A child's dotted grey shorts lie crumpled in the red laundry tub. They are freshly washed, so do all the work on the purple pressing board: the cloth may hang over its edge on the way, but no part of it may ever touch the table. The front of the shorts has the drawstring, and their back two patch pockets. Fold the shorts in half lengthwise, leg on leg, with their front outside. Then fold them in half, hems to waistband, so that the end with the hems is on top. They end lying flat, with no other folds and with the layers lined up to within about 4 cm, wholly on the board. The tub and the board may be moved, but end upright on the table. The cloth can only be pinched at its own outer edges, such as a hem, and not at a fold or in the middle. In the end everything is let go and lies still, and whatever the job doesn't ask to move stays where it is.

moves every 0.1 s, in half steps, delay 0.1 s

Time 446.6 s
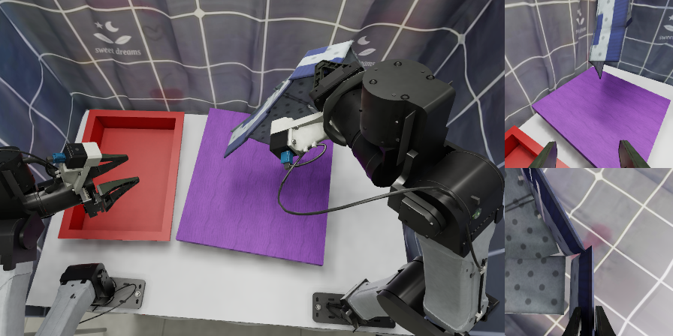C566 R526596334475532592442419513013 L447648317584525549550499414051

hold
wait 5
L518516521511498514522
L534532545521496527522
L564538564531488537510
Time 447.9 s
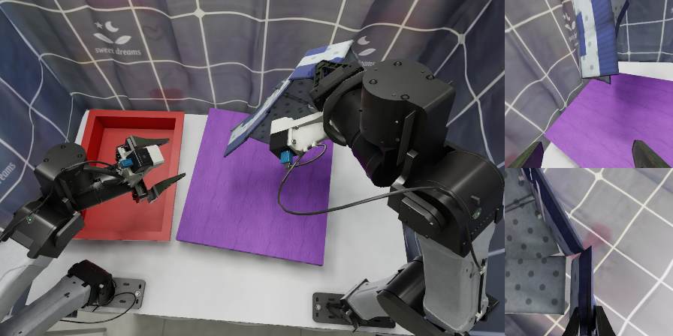C566 R526596334475532592442419513013 L470651325582524552543534416072

L569482488545440501500
L537478457533438490500
L513482435522438484500
L497496484512446490500
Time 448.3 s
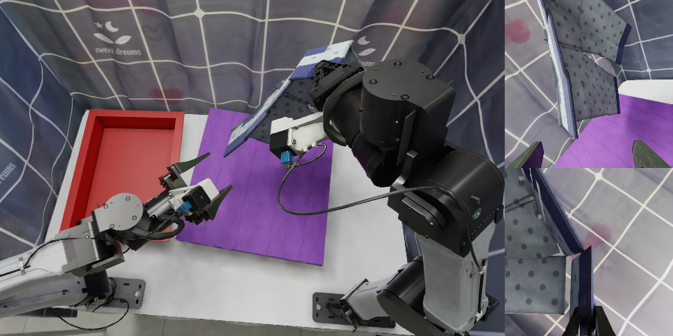C566 R526596334475532592442419513013 L489647314575505566556549433072

L495508543508452497500
L500520585503466504500
L509520590501480506500
L515508579502492502500
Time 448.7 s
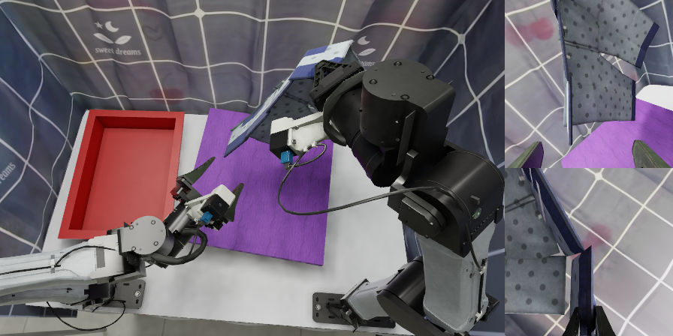C566 R526596334475532592442419513013 L491650321557501582571549450072

L526492560
L529480542503508495500
L527470530503508495500
L519462515505508493500
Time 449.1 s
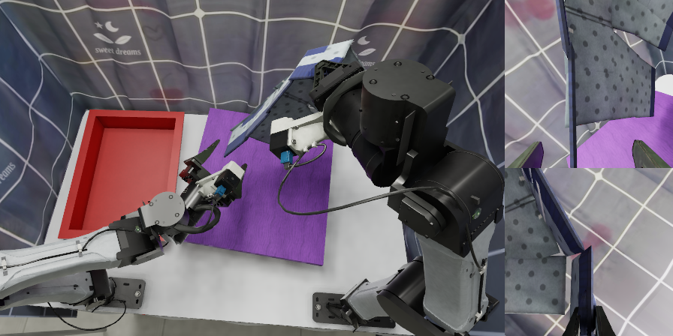C566 R526596334475532592442419513013 L494655330555503583571551451072

L513460506505506493500
L509462503505504493500
L509462503505504493500
L507464503505504493500
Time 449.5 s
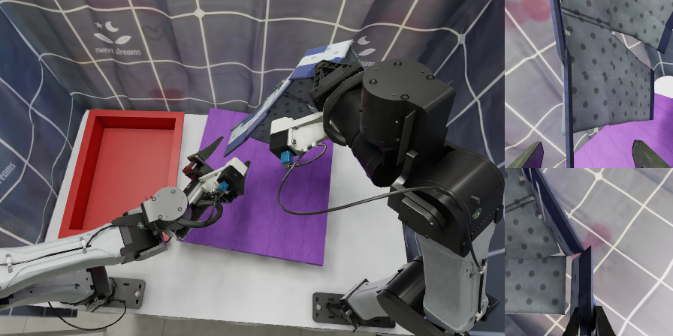C566 R526596334475532592442419513013 L495655331557503582570550450072

L507462503505502493500
L504470501505502495500
L502484500
L500496500
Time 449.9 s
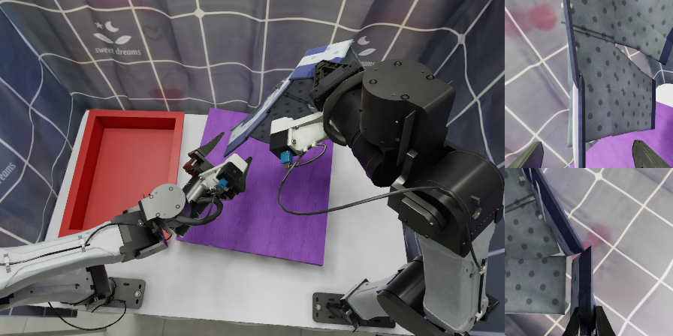C566 R526596334475532592442419513013 L496650331558500582571549450072

hold
hold
L500498500500500500460
L500498500500500498460
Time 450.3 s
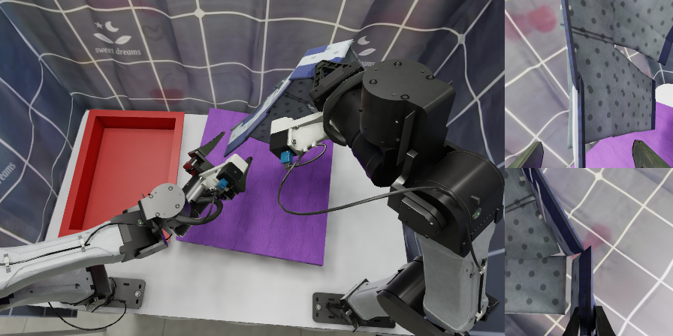C566 R526596334475532592442419513013 L496650331558500581571550450051

L500498500500500498460
L500500500500500500468
L500500500500500500480
L500500500500500500488
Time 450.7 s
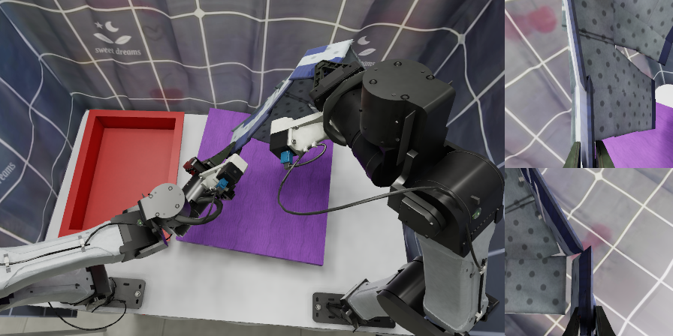C566 R526596334475532592442419513013 L496650331558499581571550450014

L500500500500500500488
L500500500500500500488
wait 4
R510504500499498508490 L489468508502504512490
R518510501499498516490 L481436517504506522490
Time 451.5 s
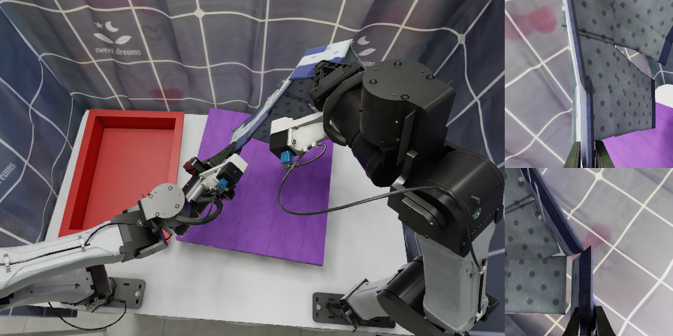C566 R526596335476532592443419513013 L496650332558501581570551450013

R534516498497494529490 L466388528510514533490
R544510486498490539490 L460350529514520536490
R545514488498484549490 L460342537518528546490
R536524496497480555490 L469350542521534555490
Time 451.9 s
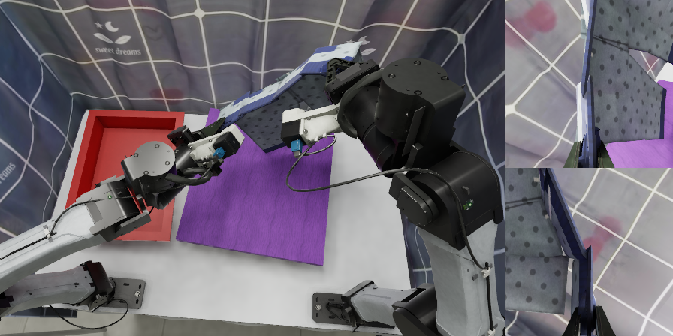C566 R535600340474527593457411514013 L487632341558517579553566447013

R524540512494476558490 L485386555522538567490
R514550522492472560490 L499420565521542576490
R507556531490472561490 L511452575519542576490
R502558534488472561490 L516468581520542572490
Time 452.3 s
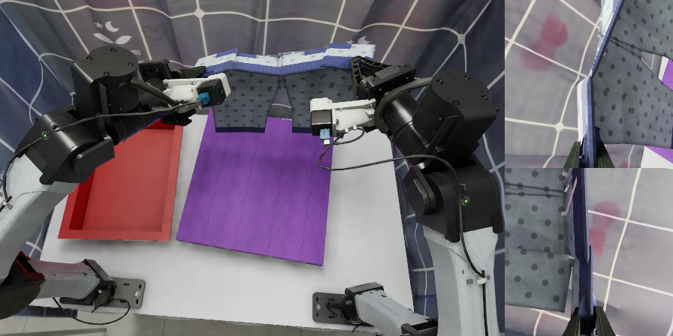C566 R543607347465518592481403512013 L482617351559535572521580444013

R498554551485476545490 L526496593519532543490
R501552567483480529490 L530518606519522517490
R501552587484486515490 L528548605507514505490
R505562601483490509490 L527560599500510502490
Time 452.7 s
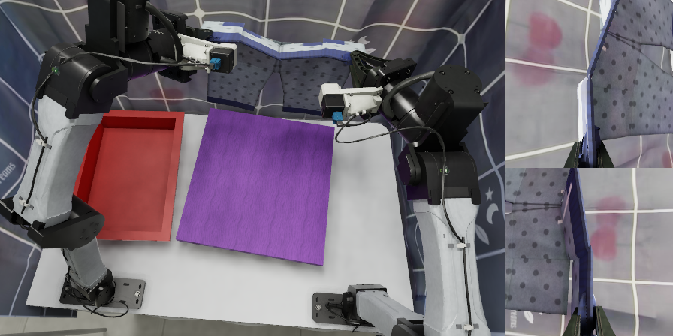C566 R545618361455516588501402518013 L485617372560543568496586449013

R506564584487492506490 L526584583490508504490
R507558566491494506490 L525600567483508507490
R501554530493494505490 L518606534481506507490
R497572509491494506490 L513614516481506507490
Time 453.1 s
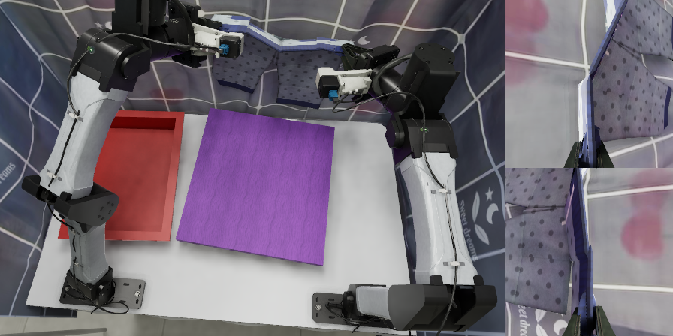C566 R547630374454520586503403524013 L488629385561545565494585447013

R498588498487494506490 L503616493479504510490
R499588492487496504490 L492584477485504507490
R492558453485496505490 L483540434490502502490
R485532413483496507490 L477518398492502499490
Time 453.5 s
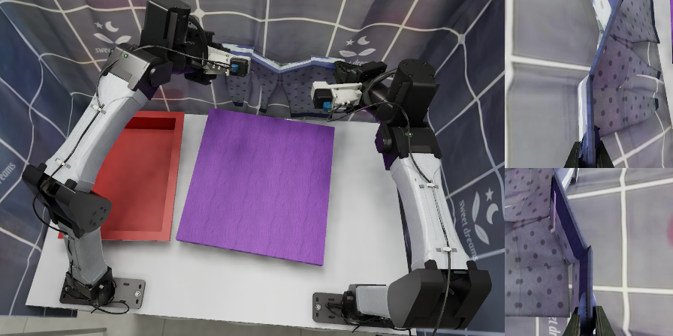C566 R547645375453527584503405532013 L489649386558556559489577438013

R480506382485494507490 L476508370492502499490
R476490370489494508490 L479508362491502497490
R472510369485492507490 L482534359488500498490
R470538371479492508490 L479560364484496501490
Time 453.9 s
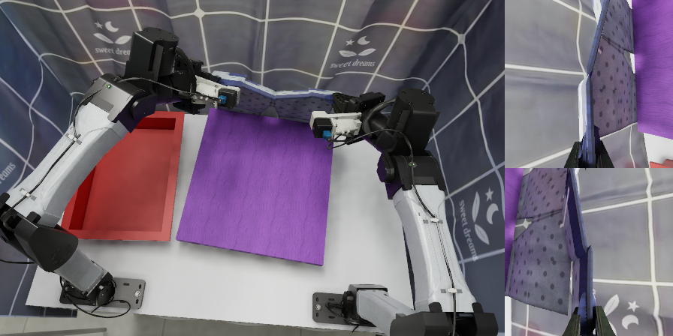C566 R545651355452536580505410544013 L484652365560558555487575435013

R471556375475492508490 L478582368480494503490
R471562377475492508490 L478586370480494503490
R471564377479490506490 L474588372482492503490
R473564379481490505490 L472586373486492502490
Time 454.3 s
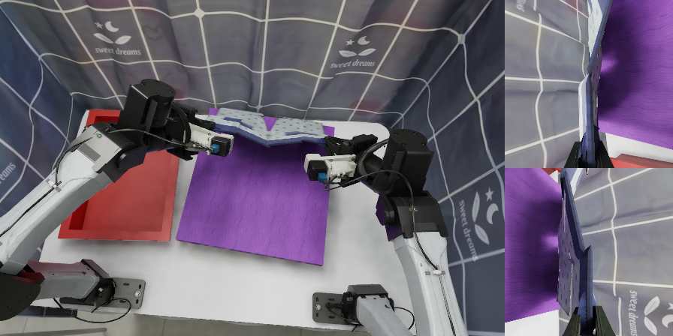C566 R541663334448546572506418557013 L481664343560564549485569429013

R476568380483492505490 L471590377486492502490
R476572382483492505490 L471594379486490502490
R479578390483494505490 L471598389486490502490
R481580398485496505490 L470602396487488504490
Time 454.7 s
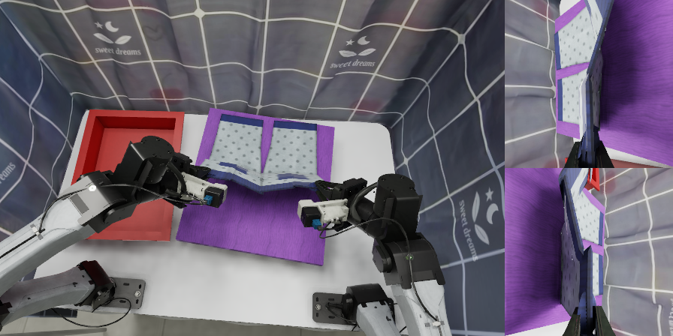C566 R537673317444551565504423564013 L479675324560566545483565426013

R484582407485498505490 L470602408489488504490
R487584413486500502490 L469604414490488504490
R493572432488502502490 L471590436492486503490
R498560452490504502490 L474578452494486503490
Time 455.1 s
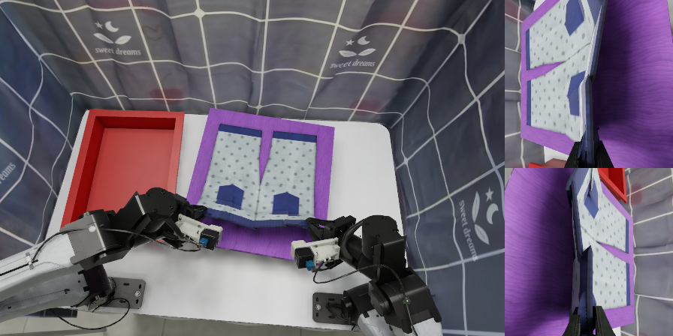C566 R533687300440554559500427568013 L476689307560569541482562423013

R506534477492508501490 L480552477496486503490
R506518489494508501490 L482536491499488504490
R505508495496506501490 L486522498498490502490
R503508495 L485522496499492504490
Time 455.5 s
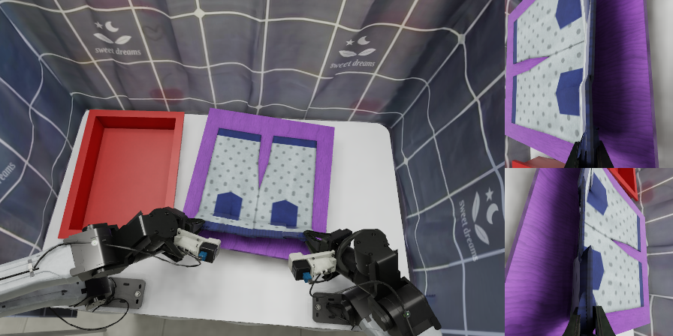C566 R533692296441555559502428570013 L475694303559569542485561422013

R503506495 L487522496499494504490
R501506494 L487522496499496504490
R501504494 L489518498
R499502496 L493512497
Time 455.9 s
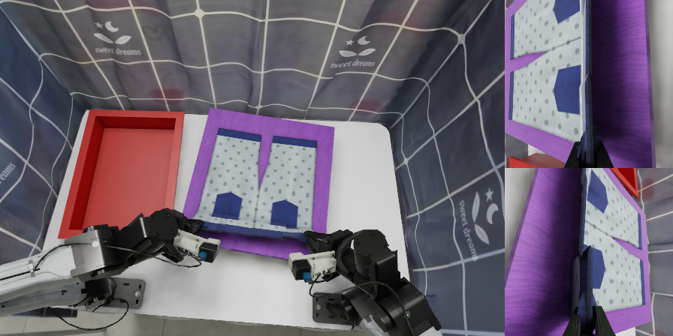C566 R534692296442556559503429570013 L474696303557570543485560421013

L496506499
L498504498
hold
hold
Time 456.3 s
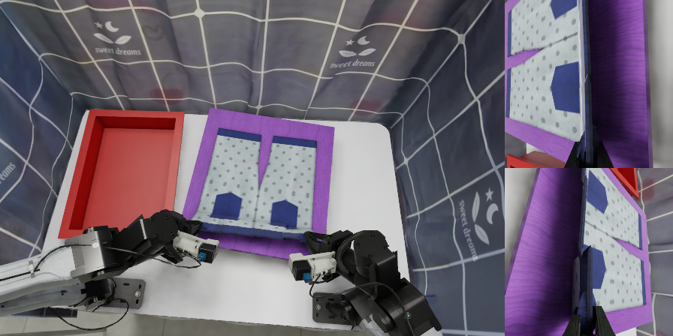C566 R534692296441556559503429570013 L473697303556570543486560421012

R500502500500500500524 L500500500500500500525
R502502500500500500524 L500500500500500500525
R500502500500500500518 L500500500500500500518
hold
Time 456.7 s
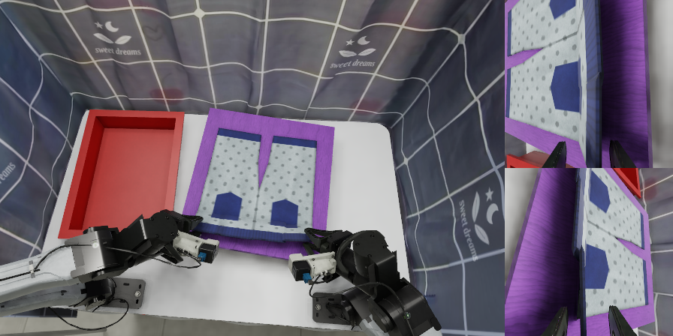C566 R534693295442556558503430571036 L473697303556570543486560421036

hold
hold
R510480488488500488500 L484472489492500512500
R522464474475500474500 L470442477482500525500
